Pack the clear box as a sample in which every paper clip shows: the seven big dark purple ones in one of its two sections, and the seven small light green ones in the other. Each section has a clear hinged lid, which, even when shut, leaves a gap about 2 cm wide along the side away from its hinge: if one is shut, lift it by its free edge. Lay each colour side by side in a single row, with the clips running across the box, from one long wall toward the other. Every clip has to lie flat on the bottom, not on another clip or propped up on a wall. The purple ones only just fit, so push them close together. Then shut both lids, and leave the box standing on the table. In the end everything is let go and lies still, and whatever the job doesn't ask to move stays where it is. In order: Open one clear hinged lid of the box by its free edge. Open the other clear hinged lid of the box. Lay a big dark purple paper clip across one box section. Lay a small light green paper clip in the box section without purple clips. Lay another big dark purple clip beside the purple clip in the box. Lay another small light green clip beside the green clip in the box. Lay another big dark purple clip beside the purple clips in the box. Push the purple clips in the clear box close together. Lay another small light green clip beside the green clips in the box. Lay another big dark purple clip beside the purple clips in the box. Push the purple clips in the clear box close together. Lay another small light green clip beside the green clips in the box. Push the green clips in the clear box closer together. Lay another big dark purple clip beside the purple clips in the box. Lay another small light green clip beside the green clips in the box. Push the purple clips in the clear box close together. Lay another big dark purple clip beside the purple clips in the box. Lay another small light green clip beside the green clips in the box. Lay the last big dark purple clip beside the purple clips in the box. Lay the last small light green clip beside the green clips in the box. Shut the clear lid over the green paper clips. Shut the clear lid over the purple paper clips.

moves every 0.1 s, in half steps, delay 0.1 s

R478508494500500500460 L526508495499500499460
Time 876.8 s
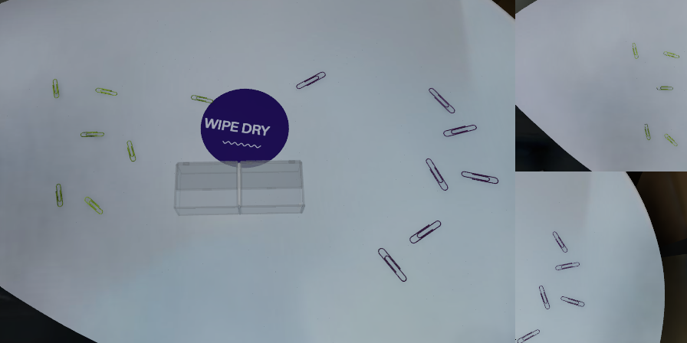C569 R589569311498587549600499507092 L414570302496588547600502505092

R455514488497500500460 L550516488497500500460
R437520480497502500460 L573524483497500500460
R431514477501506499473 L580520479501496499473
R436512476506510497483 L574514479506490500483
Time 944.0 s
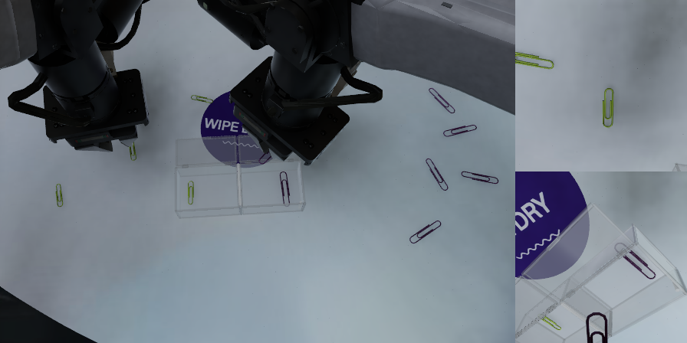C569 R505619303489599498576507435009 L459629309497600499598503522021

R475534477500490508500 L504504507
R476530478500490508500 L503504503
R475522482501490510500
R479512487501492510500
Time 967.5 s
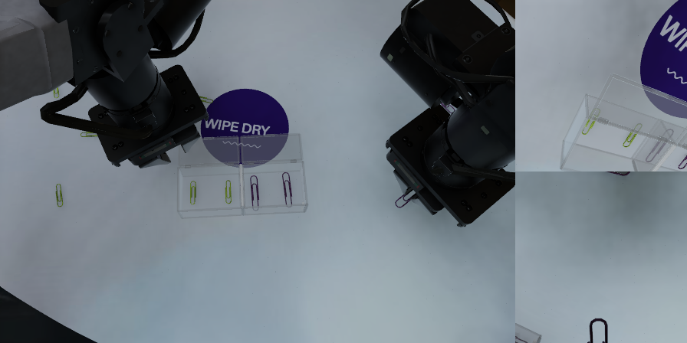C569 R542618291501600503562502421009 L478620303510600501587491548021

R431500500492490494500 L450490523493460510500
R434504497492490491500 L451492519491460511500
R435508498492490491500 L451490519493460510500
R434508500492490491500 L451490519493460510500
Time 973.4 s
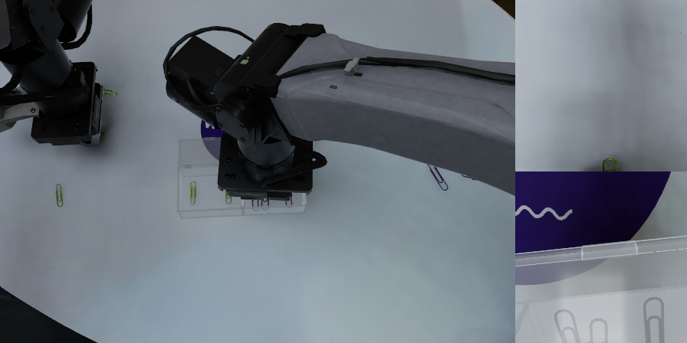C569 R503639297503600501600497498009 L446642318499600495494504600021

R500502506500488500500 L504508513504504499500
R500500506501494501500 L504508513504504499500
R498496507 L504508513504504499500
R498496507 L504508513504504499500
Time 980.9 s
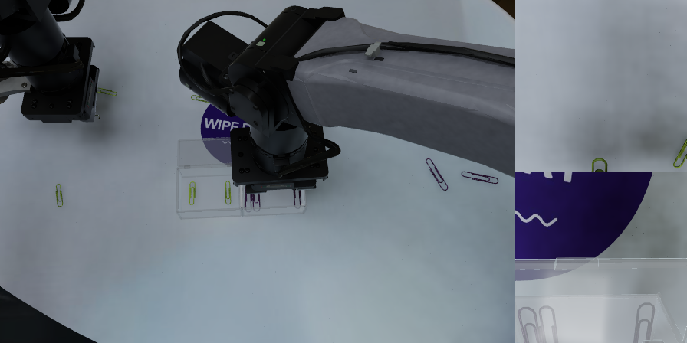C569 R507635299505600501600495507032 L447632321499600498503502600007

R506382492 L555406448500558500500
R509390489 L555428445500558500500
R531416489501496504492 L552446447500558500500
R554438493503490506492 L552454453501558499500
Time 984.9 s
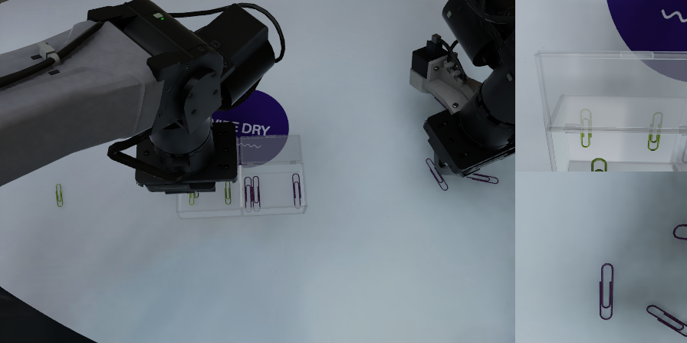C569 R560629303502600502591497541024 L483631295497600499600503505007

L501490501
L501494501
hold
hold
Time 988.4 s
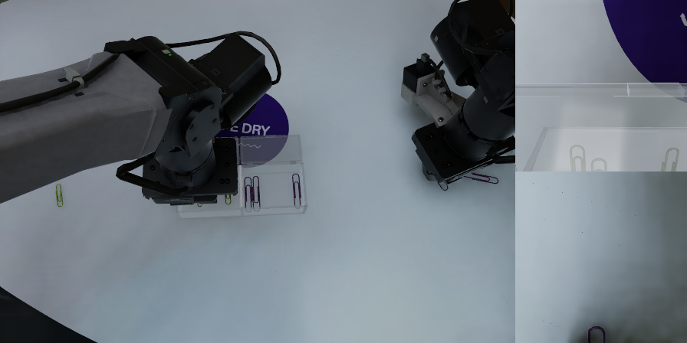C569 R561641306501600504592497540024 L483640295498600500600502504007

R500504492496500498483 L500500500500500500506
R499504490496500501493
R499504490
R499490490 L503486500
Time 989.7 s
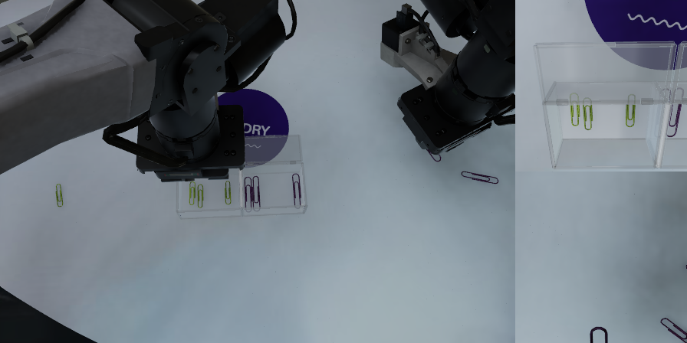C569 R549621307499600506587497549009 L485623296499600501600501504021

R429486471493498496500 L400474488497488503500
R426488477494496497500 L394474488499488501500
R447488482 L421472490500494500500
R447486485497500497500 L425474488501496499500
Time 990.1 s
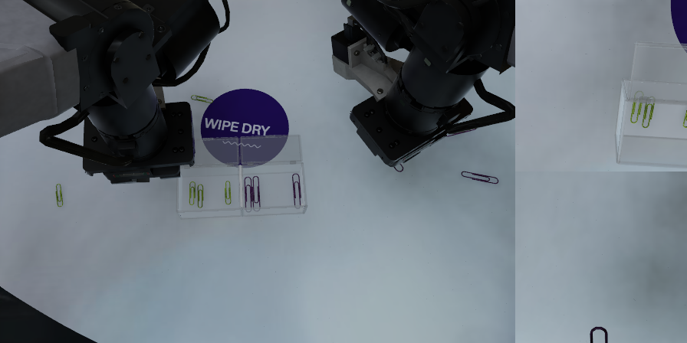C569 R537620303500600504584498554009 L471622296497600499599503511022

R441486484497498497500 L421476490501496499500
R425486483497496497500 L403478488500492497500
R444488482496496496500 L427476493503494497500
R448492480496498496500 L431476491503496497500
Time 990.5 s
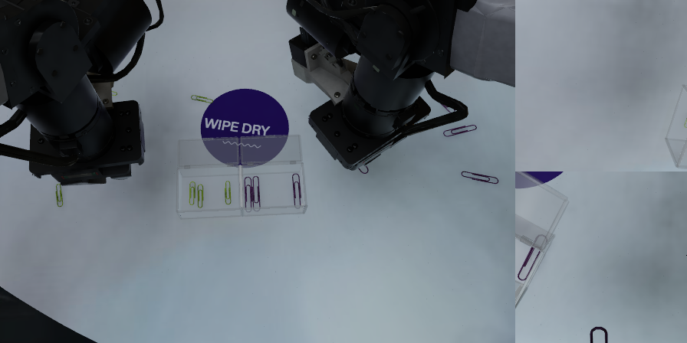C569 R526620303499600505582498558009 L459622295497600499599503516022

R445494480496498496500 L428478488503498497500
R431494480496496496500 L413482487501496499500
R444494482497496497500 L428480488503494497500
R461506482497496497500 L448494489503498497500
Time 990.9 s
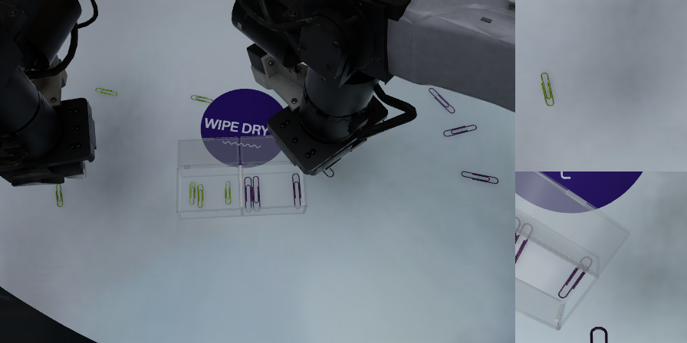C569 R516621302499600504579498561009 L447621295498600499598503520022

R474514484496498496500 L462506489501498499500
R472518485497496497500 L465514492
R468520489 L469510502507494496500
R468512492501496501500 L476506509510496496500
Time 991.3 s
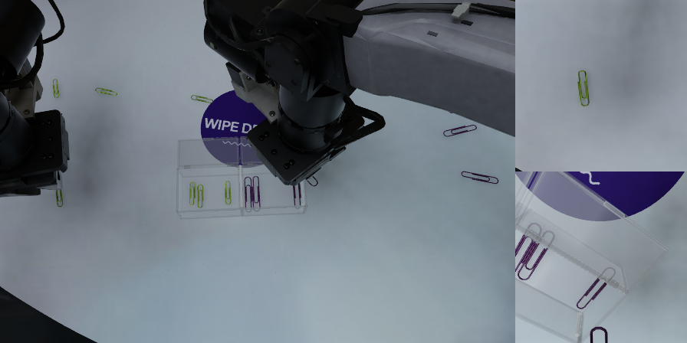C569 R513624300502600502578497563009 L441625292497600495598504521022

R472504499 L486498511510496496500
R477504499503498503500 L493496513510496496500
R482506501503496503500 L496498510510494496500
R483510500503494503500 L496504507509492497500
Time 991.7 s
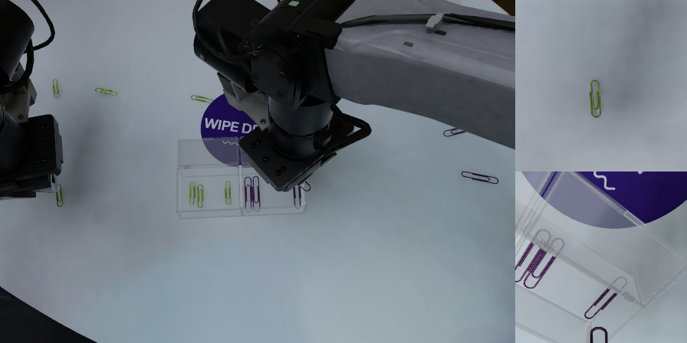C569 R511626299502600502577497564009 L439627293497600496597504522022

R486516497501492501500 L496504507509492497500
R489522494500490500500 L496504510509490497500
R492522491499492499500 L497500511509490497500
R493516490499494499500 L496496510509490497500
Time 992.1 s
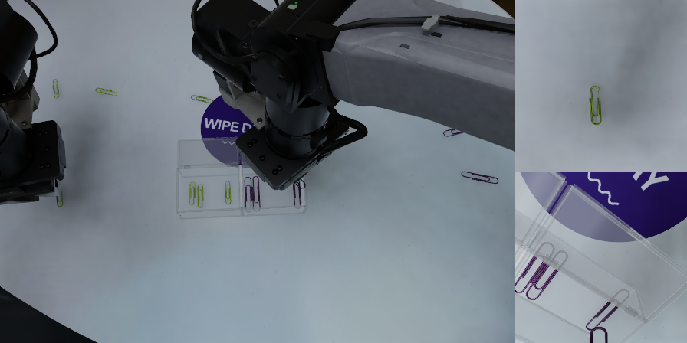C569 R510628300500600503576498565009 L439630292497600496597503522022

R493510490 L497494508506490497500
R493508490 L496492507506492497500
R495506489 L496492507506492497500
R495506489 L496490507506492497500
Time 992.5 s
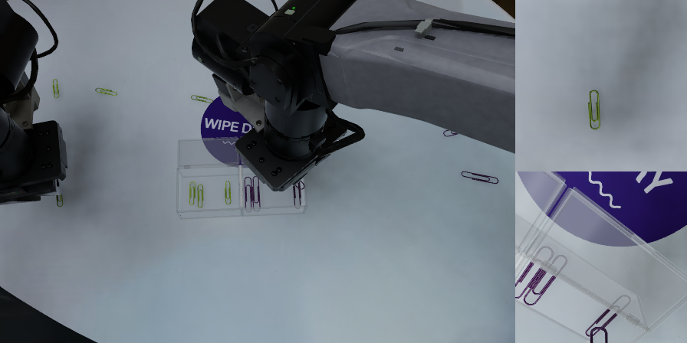C569 R510629300500600503575498566009 L439630293497600497597503523022

R496506490 L497492506506494497500
R497504494 L500492503504496499500
R500504497 L503492503
L501492501
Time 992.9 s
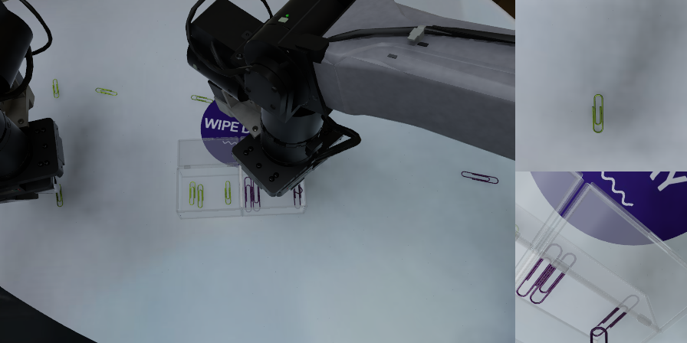C569 R509629299501600503574498567009 L438630294498600498597503526022

L501496501
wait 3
R497504503 L497512503
R494508503 L494528506
R494518503 L494546508
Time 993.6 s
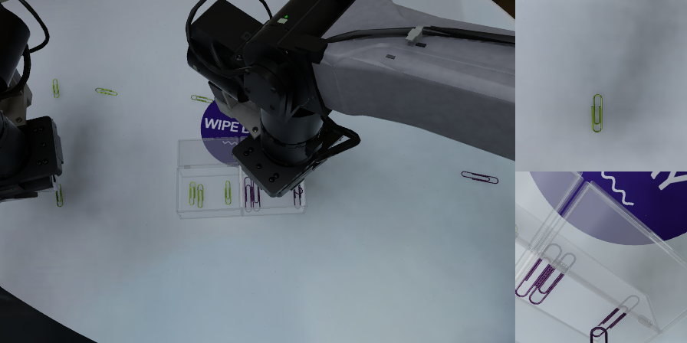C569 R509630299501600503574498567009 L438630294498600500596502527022

R494524503 L494556508
R497520503 L497548508
R498520504500514500500 L498546507
R498518504501526501500 L500542506
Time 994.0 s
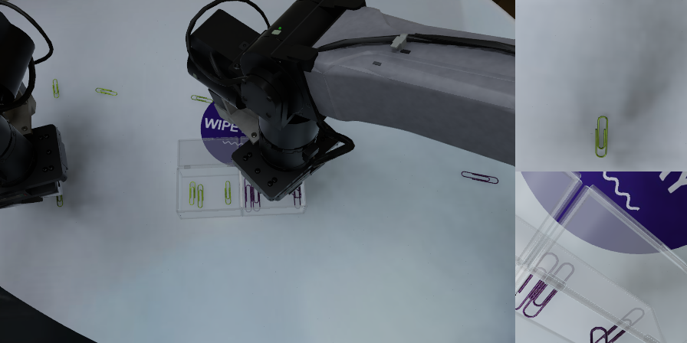C569 R509633299501600502574497567009 L437635294498600500596502528022

R498514504501526501500 L500536503
R501514504501534501500 L499536501
R500510506501538501500 L499532501
R503512506501540501500 L499534499
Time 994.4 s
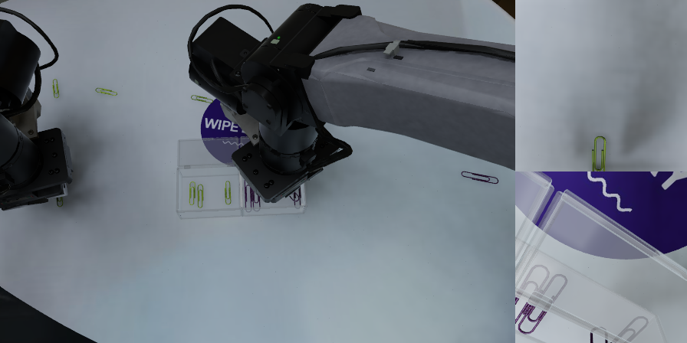C569 R509635299502600502580497559009 L437639295498600502596501528022

R504510504500540500500 L499530496
R504510504500538500500 L499524496
R504508507500538500500 L500518497
R504508507500538500500 L499516496494504500500
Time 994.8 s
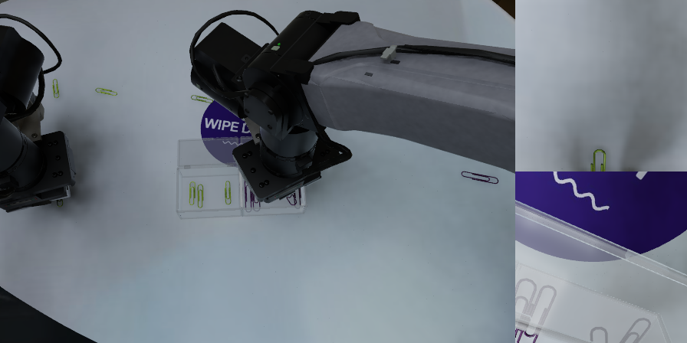C569 R509637299502600502589497546009 L437640295498600502596501528022

R506508506501538499500 L499516496494502500500
R506506506501538499500 L499514496494502500500
R507506507501538499500 L499508496
R507506507500538500500 L499506496
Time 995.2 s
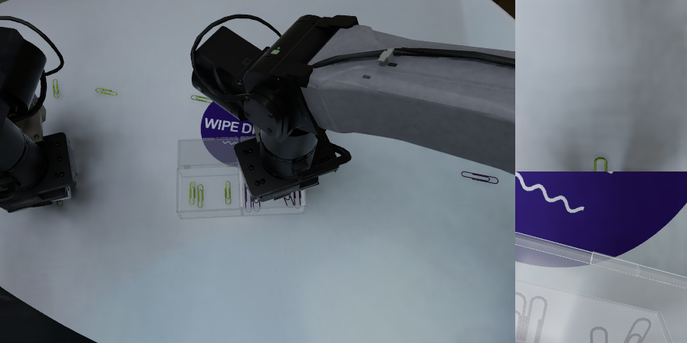C569 R509638299502600502594497533009 L437642295498600501596502527022

R507506507500544500500 L499506496
R507506507500552500500 L499506496
R506504506501542499500 L499506496
R506502506501530499500 L499506496
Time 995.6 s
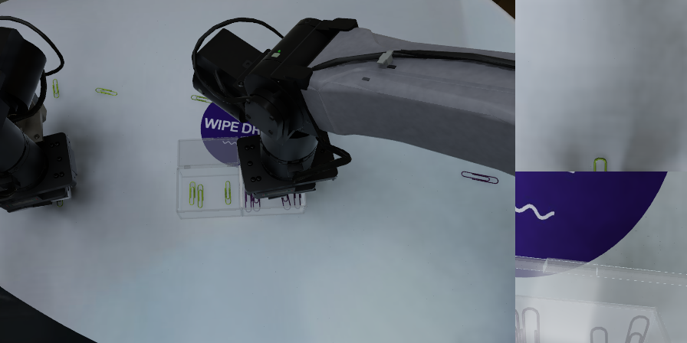C569 R509639299503600502599497516009 L437642295498600501596502527022

R506502506501518499500 L499506496
R507502507501514499500 L499506496
R506502506500510500500 L499506496
R504500504500508500500 L499506496
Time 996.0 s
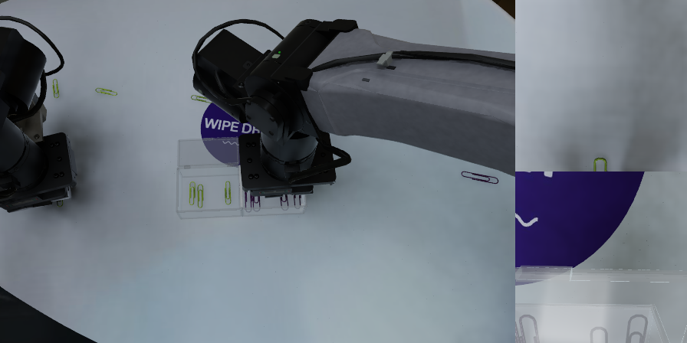C569 R509639299503600502600497508009 L437642295498600501596502527022

R504500504 L499506496
R504500504 L499506496
R504500504 L499506496
R503500503 L499508496
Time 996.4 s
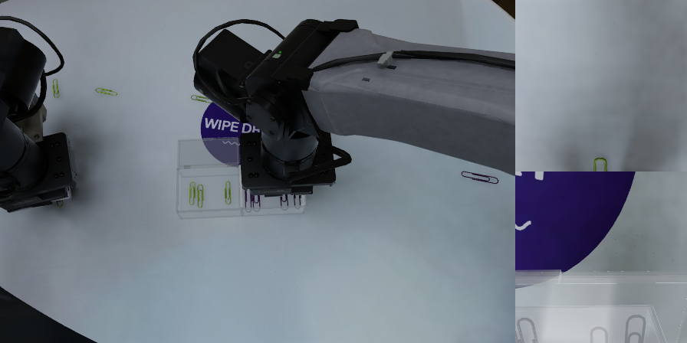C569 R509639299503600502600497506009 L437642295498600501596502527022

L499506496
L499506496
L499506496
R500500500500498500506 L499506496
R500500500500498500506 L499506496
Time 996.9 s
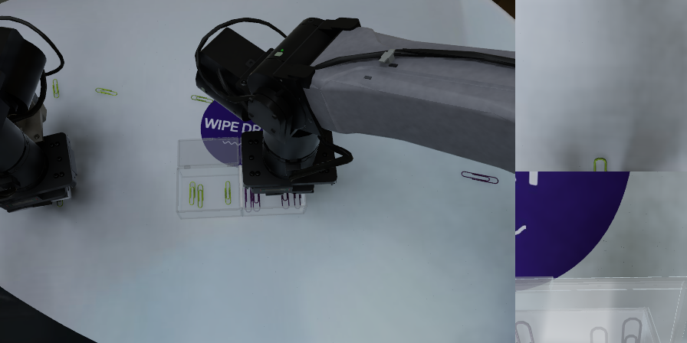C569 R510639299503600502600497505009 L437642295498600501596502527022

L499506496
L499506496
L499506496
L499506496
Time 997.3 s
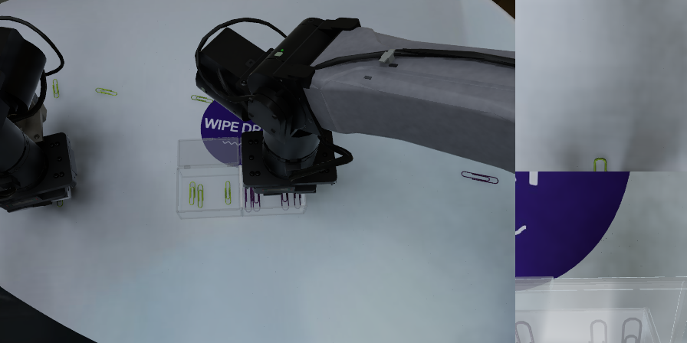C569 R510639299503600502600497505014 L437642295498600501596502527022

L499506496
L499506496
R500488500 L499506496
R500476500 L499506496
R482470498 L499506496
R468468498 L499506496
R462468498 L499506496
R475486491499500499486 L499506496
R489502483497500494486 L499506496
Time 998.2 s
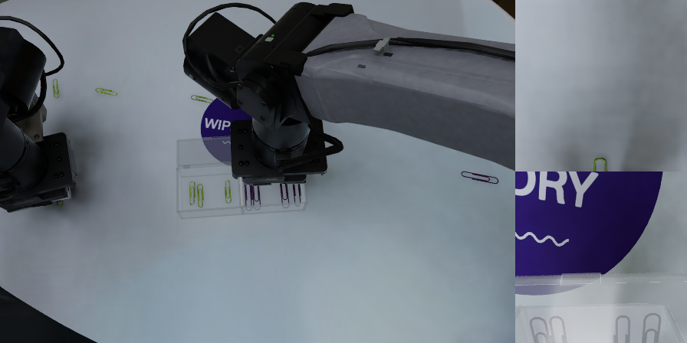C569 R506636301500600503600499506009 L437642295498600501596502527022

R496510484497502494500 L499508496
R498512486497502494500 L499506496
R497508489 L499506496
R497510489 L499506496
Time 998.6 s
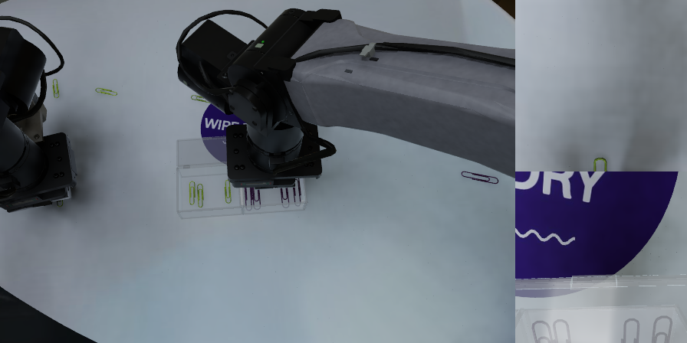C569 R505638301502600502600498506000 L437642295498600501596502527022

R496512490 L499506496
R496514490 L499506496
R496516490 L499506496
R495518491 L499508496
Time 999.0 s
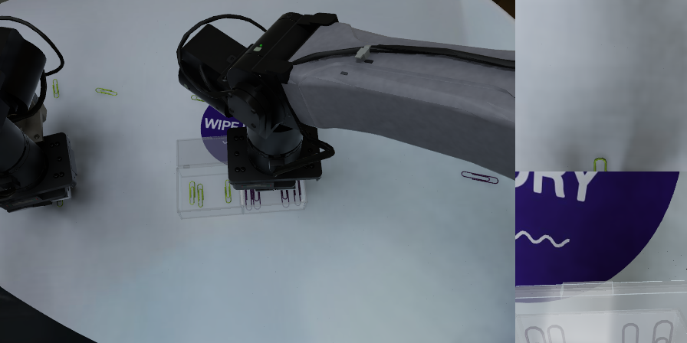C569 R506639300503600502600497506000 L437642295498600501596502527022

R493512493 L499506496
R492508494 L499506496
R493508493 L499506496
R493508493 L499506496
R493508493 L499506496
R493508493 L499506496
R493508493 L499506496
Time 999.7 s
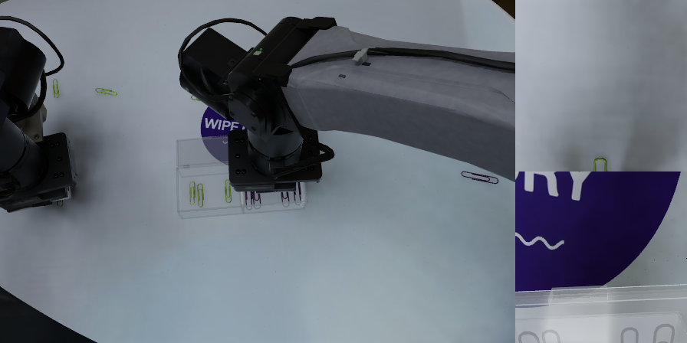C569 R506640300503600501600497505000 L437642295498600501596502527022

R495508491 L499506496
R496508493 L499506496
R497508494 L499506496
R497508494 L499506496
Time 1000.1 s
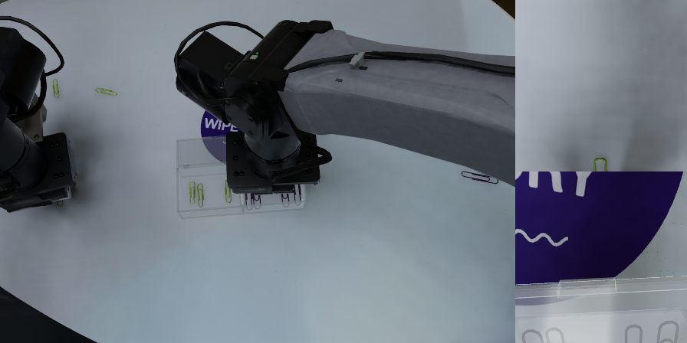C569 R505640300503600502600496505000 L437642295498600501596502527022

R499508496 L499506496
R500508497 L499506496
R500508497 L499506496
R500506497 L499506496
R500506497 L499506496
R500506497 L499506496
R500506497 L499506496
R500506497 L499506496
R500506497 L499506496
R503502497 L499506496
R503496497 L499506496
R503496497497500500514 L499506496
R503498497497500500514 L499506496
R504498499497500500526 L499506496
R513498499497500497516 L499506496
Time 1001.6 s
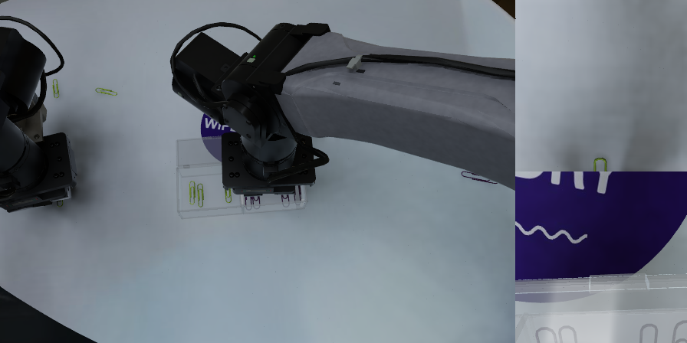C569 R504640299502600503600498505016 L437642295498600501596502527022

R511498500499500499509 L499506496
R510498502 L499506496
R510498502499500499494 L499506496
R508496500499500499494 L499506496
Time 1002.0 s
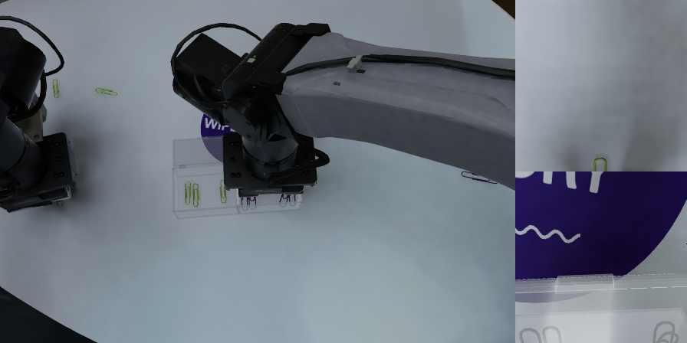C569 R504640299503600503600497505027 L437642295498600501596502527022

R508478500 L499506496497500500485
R508460500 L499506496497500500485
R507430502 L499506496497500500493
R507400502 L496504493
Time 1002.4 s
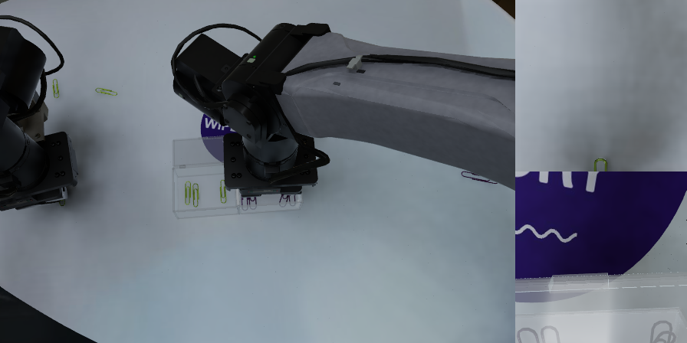C569 R505640299503600502600497505023 L438642296499600501596500527007

R506398503 L496504493
R508388500 L497490494
R517382495 L497476494496500501507
R516378496 L497446494
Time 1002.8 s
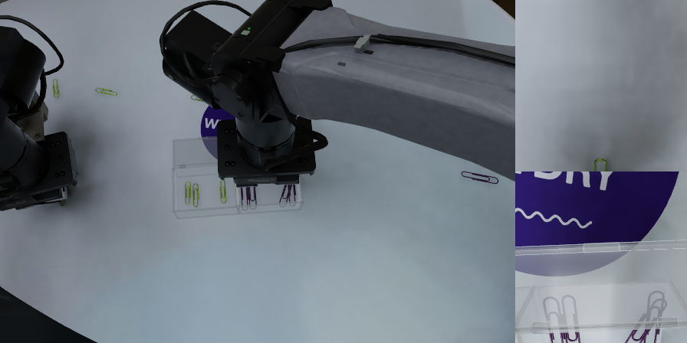C569 R503632300504600502600496506023 L438642296500600501596500527007

R516382496 L497416494
R520404492 L500414500
R533424494500512500500 L514404500504504502500
R544436500501522501500 L528400492503506500500
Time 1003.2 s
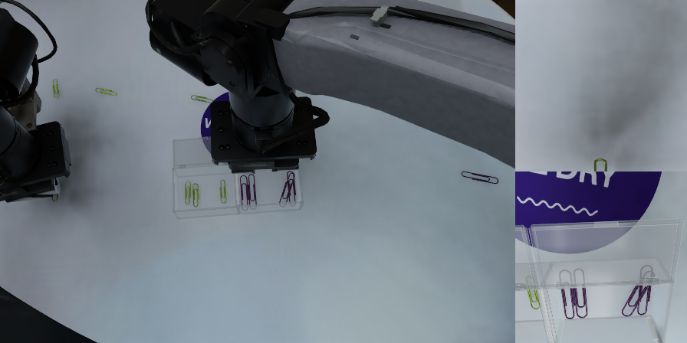C569 R503624300504600501600496505023 L437636296499600498596501527007

R548440507503530503500 L541390494503508500500
R544440505504524504500 L536408494504506502500
R559446516504530504500 L553430489501504501500
R574450523504534504500 L567448483501502501500
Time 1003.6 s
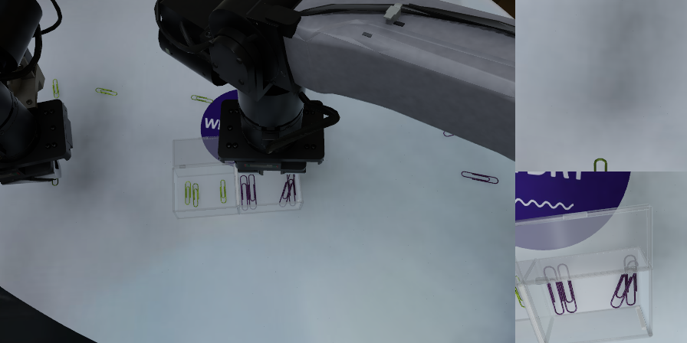C569 R506624300506600500600494496023 L442626297499600499598501522007

R583454529506538506500 L581452486501504501500
R580452534508540509500 L586458495503502500500
R574450537510540510500 L585468496501500501500
R566452537511536512500 L584474495501500501500
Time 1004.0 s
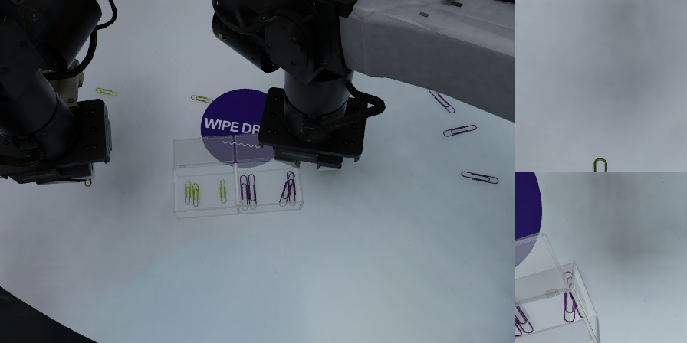C569 R517624302508600497597491479023 L455622296499600499599501516007

R567452536510538510500 L585476494
R570452536511538509500 L588472496503500500500
R569452534511536509500 L585472499
R570452533511536509500 L586476498503500500500
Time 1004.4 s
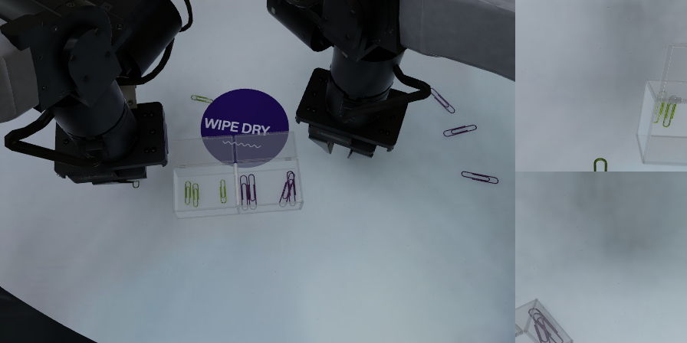C569 R527625307508600496592491462023 L468622295499600499599502512007

R573452533511538509500 L586480495501500501500
R570452530510536507500 L585482494501502501500
R578452533511540506500 L577500493501502501500
R585454535511544506500 L565518493503504500500
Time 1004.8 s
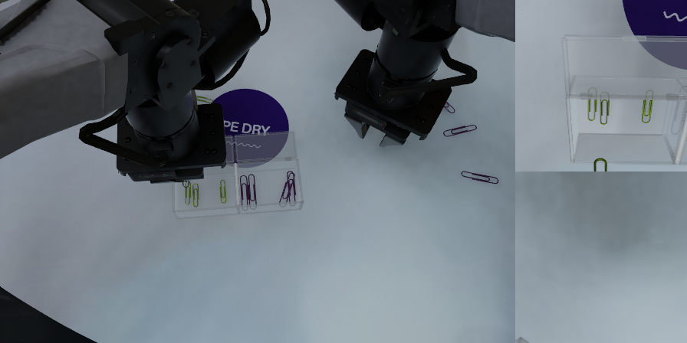C569 R537624311506600495584492446023 L482624296498600499600502508007

R570454527511536506500 L545516495
R574454529511538506500 L534514504507504496500
R577454529513540505500 L524514508509504495500
R567456524511534503500 L517512506507504496500
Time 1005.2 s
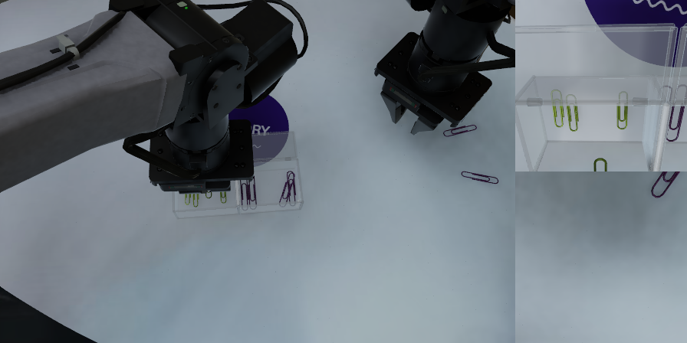C569 R548624315505600494572492431023 L487629294496600497600504505007

R574464526511536503500 L516506502506504497500
R570472524511534503500 L516498502506504497500
R572476523511534503500 L514492500506504497500
R562482521511536503500 L513490499504504499500
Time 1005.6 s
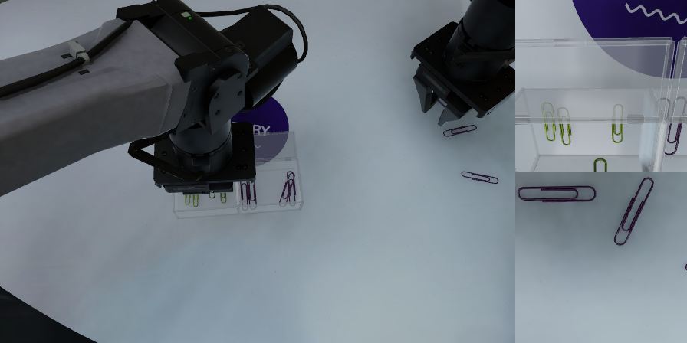C569 R558625319505600493559492419022 L488631295497600498600503505007

R548484518513532502500 L511490497
R536486515511530500500 L510490499
R534486515510526502500 L510490499
R528480515510520502500 L507490502
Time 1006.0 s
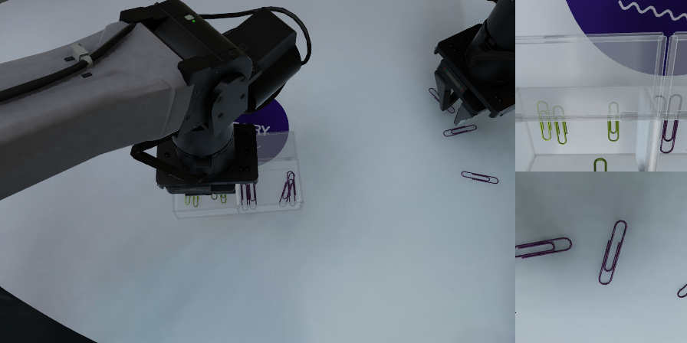C569 R563628321504600494547493412022 L488631295497600498600503504007

R522482509508520500500 L504490504
R517486506507522502500 L503490506
R517490503506524500500 L503490506
R515492505506524500500 L504490504
